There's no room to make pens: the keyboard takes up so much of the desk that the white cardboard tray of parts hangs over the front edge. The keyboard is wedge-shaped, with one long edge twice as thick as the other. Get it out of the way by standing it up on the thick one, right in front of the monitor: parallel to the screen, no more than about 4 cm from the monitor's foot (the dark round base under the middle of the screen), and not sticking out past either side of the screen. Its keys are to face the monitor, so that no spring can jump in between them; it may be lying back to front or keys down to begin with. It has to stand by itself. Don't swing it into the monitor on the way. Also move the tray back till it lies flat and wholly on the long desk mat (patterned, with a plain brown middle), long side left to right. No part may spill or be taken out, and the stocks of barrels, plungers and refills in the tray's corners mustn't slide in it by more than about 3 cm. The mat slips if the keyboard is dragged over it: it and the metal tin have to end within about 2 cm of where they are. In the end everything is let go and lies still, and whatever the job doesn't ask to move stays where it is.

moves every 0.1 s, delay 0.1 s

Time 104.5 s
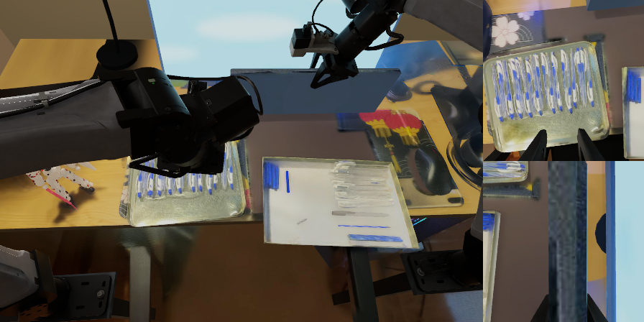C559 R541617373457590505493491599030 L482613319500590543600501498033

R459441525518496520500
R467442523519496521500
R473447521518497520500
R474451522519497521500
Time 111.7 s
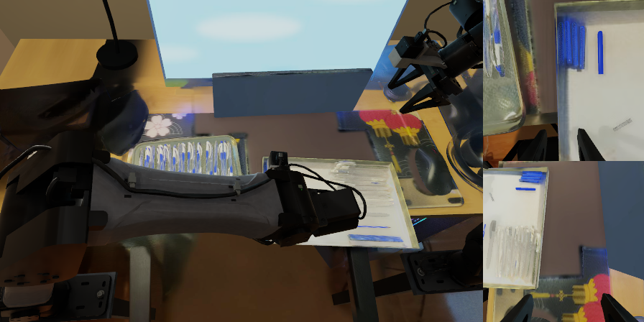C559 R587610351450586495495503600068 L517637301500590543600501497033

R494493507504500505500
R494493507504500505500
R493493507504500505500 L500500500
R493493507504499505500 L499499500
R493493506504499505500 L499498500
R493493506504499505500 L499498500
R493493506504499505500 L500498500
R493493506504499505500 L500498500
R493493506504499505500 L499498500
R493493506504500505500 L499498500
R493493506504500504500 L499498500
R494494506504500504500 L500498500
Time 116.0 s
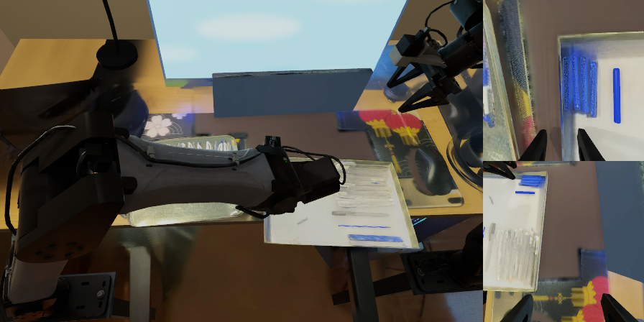C559 R586609352447585497496501600068 L516644314501591542600501496033

R499497502 L504508503
R499497502 L504508503
R500498502 L504508503
L504508503
L505508503
L505507503
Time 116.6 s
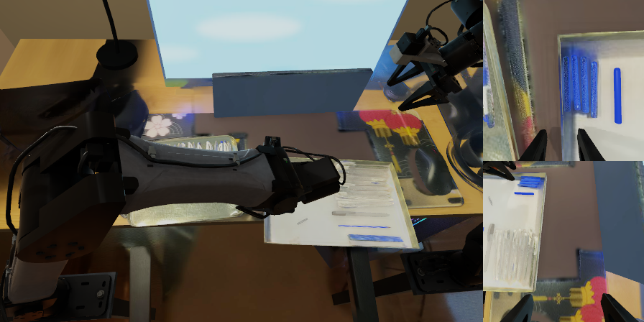C559 R585609353446584498496500600068 L516645314500591542600502496033

L504504503
L503503503
L503503503
L503503502
L503503502
L503503502
L503503503
L503503503
L503503503
L502503502
L502503502
L502503502
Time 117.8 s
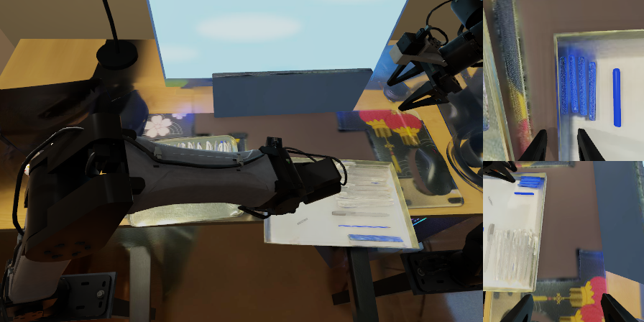C559 R585609353446584498496500600068 L517645315500591542600502496033

L502503502
L502503502
L501503502
L501503502
L501503501
L500503501
L500503501
L500503502501500500492
L500503502501500500492
L500503501501500500484
L499503501501500500484
L498503501501500501487
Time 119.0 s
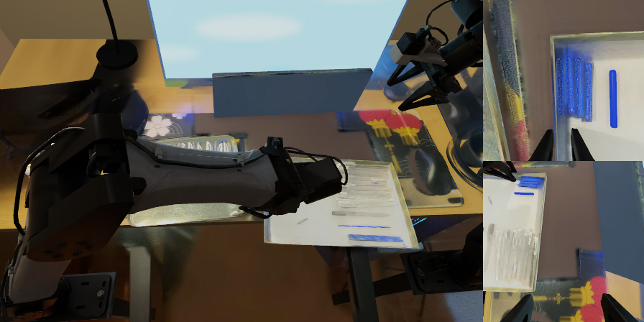C559 R585609353446584498496500600068 L518645315501590543600500496012

L498503501500500501491
L497503500500500501494
L498503500
L498503500
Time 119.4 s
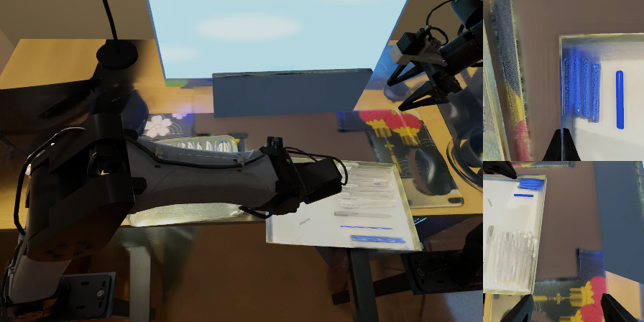C559 R585609353446584498496500600068 L517645315501590543600501496003

L498503500
L495493502499501502498
L492484505499501503498
L494481511
L496479517499500500498
L498488522
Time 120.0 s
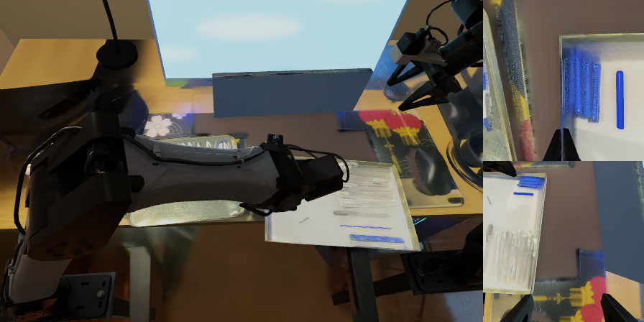C559 R585609353446584498496500600068 L517643317499590543600503496003

L499496525499499499498
L499500526499499500498
L499501526
L499497527498499499498
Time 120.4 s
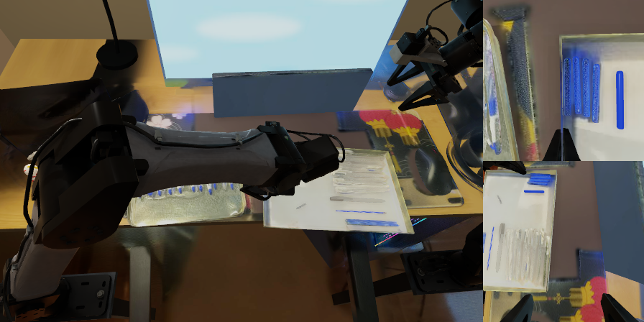C559 R585609353446584498496500600068 L516643324497590543600504499003

L497496528498498500498
L497496529
L496496528499498499498
L496496525499498499498
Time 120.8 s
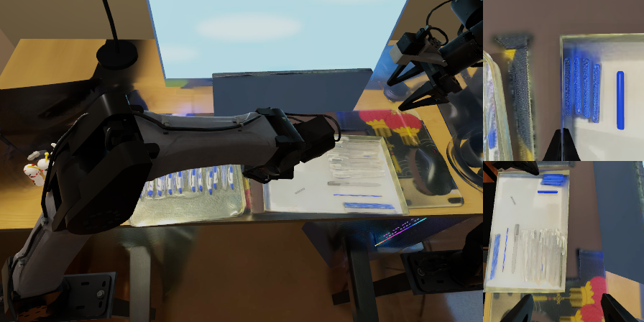C559 R585609353446584498496500600068 L515643334496590543600504502003

L497496524
L500495523499498498498
L501495522500498497498
L502496518500498497498
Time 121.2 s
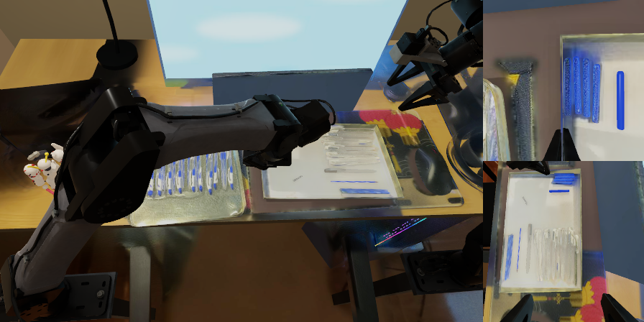C559 R585609353446584498496500600068 L515644341495590543600503505003

L503498514501499496498
L502495506501500497498
L500493499500500499498
L500493499
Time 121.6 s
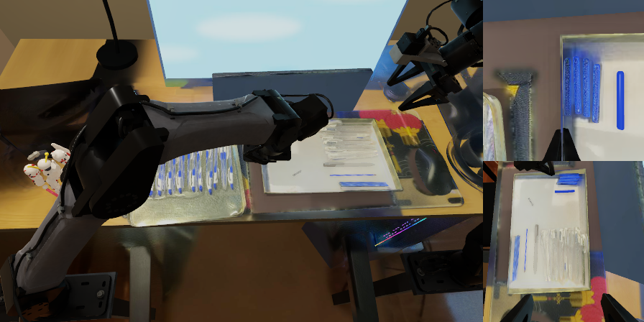C559 R585609353446584498496500600068 L515644342495591542600503506003

L501493500500501498498
L502493500
L502493500
L501493500
L501493500
L501493500
L501493500
L501493500
L501493500
L501493500
L501494500
L501494500
L501494500
L501494500
L501493500
L500494500
L500494500
L500494501
L501494501
